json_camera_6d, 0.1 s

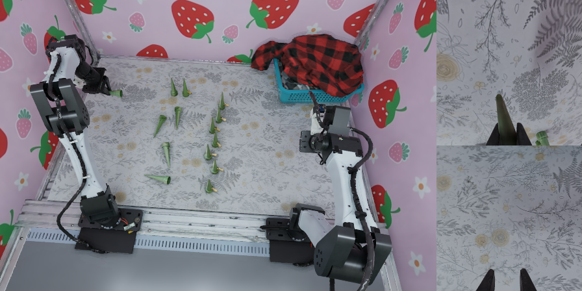R 297 -16 844, 2 -8 100, 100 7 -1, 22. L -434 -212 1006, 19 31 93, 17 -94 28, 14. Camera 876, 2 -49 -87
{"right": {"position": [0.297, -0.016, 0.844], "rotation": [0.065, -0.995, -0.081, 0.998, 0.066, -0.011], "gripper": 0.022}, "left": {"position": [-0.434, -0.212, 1.006], "rotation": [-0.968, -0.103, 0.230, 0.167, -0.945, 0.282], "gripper": 0.014}}

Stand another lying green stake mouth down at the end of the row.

{"right": {"position": [0.297, -0.016, 0.844], "rotation": [0.065, -0.995, -0.082, 0.998, 0.066, -0.011], "gripper": 0.023}, "left": {"position": [-0.434, -0.210, 1.007], "rotation": [-0.967, -0.100, 0.236, 0.167, -0.943, 0.287], "gripper": 0.000}}
